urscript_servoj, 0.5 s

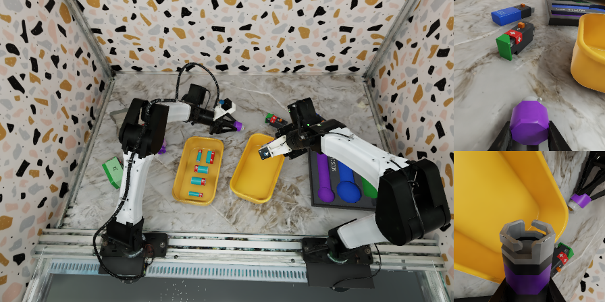R joints 23 85 54 -30 -7 -94, 319 -147 107, 40 29 -87, 77 40 50, 35. L joints -18 141 93 -11 61 51, 448 8 27, -2 -91 -41, -100 0 5, 35. Camera -136 0 842, 50 3 -87, 3 -100 -2
servoj([0.4055, 1.4799, 0.9421, -0.5211, -0.1153, -1.6390]) # right
rq_move(161) # right
servoj([-0.3152, 2.4531, 1.6305, -0.1938, 1.0624, 0.8974]) # left
rq_move(162) # left

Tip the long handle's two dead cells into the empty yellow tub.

rq_move(197) # right
servoj([-0.3115, 2.4632, 1.6308, -0.1542, 1.0651, 0.9098]) # left
rq_move(198) # left
